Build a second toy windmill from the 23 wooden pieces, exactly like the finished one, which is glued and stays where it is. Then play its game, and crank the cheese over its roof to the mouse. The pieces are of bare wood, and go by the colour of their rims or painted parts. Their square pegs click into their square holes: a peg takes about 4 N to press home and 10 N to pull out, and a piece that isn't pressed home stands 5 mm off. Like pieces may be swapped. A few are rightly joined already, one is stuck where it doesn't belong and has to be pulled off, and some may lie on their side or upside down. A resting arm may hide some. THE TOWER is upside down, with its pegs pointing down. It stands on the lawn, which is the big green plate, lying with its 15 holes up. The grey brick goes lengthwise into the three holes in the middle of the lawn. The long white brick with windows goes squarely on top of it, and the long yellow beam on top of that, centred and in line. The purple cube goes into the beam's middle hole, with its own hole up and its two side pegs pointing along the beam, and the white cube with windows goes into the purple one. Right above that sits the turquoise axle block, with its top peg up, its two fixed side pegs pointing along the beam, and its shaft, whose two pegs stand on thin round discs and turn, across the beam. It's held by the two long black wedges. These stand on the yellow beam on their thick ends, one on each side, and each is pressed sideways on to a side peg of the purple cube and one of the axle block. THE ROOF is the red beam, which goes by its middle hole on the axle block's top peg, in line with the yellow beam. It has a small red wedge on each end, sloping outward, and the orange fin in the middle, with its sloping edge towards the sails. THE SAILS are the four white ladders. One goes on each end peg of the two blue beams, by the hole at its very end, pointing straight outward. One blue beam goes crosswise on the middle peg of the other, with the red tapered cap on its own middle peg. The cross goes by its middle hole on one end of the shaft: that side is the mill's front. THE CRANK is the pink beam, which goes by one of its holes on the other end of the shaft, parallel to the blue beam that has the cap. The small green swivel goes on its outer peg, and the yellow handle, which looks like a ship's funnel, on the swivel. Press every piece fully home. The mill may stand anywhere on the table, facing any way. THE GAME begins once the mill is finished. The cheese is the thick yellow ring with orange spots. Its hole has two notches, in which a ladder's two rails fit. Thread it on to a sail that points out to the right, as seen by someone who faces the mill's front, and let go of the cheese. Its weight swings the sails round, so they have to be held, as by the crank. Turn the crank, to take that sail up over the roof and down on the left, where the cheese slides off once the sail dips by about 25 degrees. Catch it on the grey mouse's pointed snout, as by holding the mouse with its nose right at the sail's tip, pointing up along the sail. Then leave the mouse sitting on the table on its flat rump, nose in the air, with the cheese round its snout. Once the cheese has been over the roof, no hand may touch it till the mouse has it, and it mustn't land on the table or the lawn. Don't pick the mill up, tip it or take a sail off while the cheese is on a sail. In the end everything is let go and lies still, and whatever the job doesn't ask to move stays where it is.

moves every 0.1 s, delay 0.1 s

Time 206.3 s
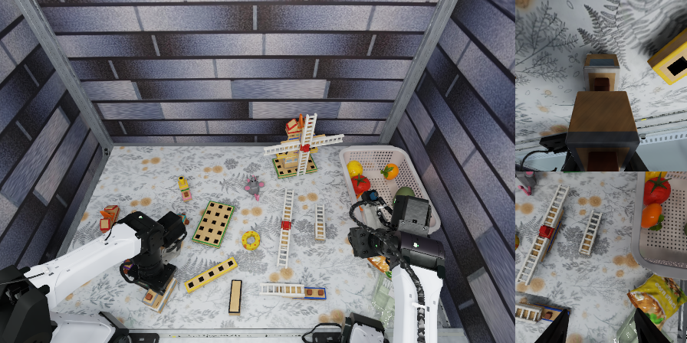C551 R568670335490582557599500517058 L433703310491597478594501466031

L500501500
L500502499499500500490
L500505499
L500508500
L500511500
L500511500
L500510499
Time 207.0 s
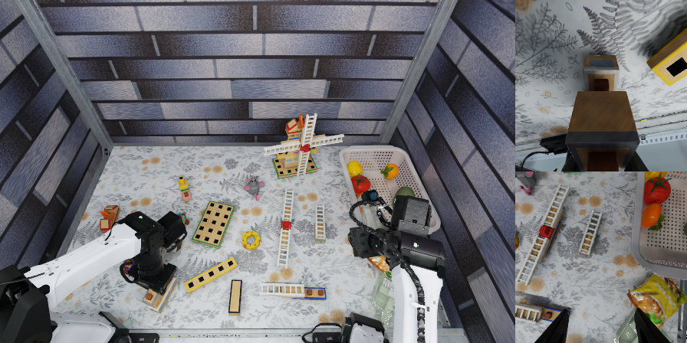C551 R568670335490582557599500517058 L433704310491597478594501465031

L500508499
L499508499
L499508499
L499507499
L499507498
L499507498
L499507498
L499507498
L499507498
L499506499
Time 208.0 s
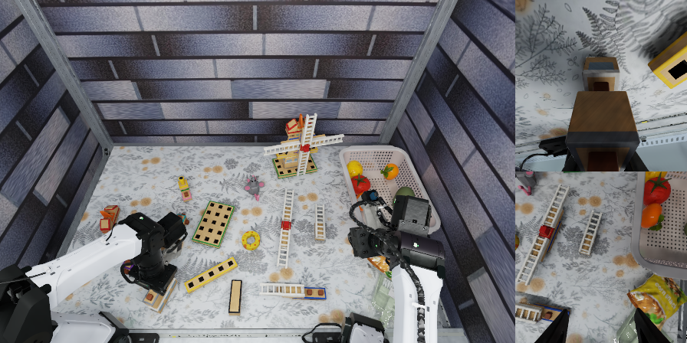C551 R568670335490582557599500517058 L433705310491597478594501465031

L500504500
L500502501
hold
hold
hold
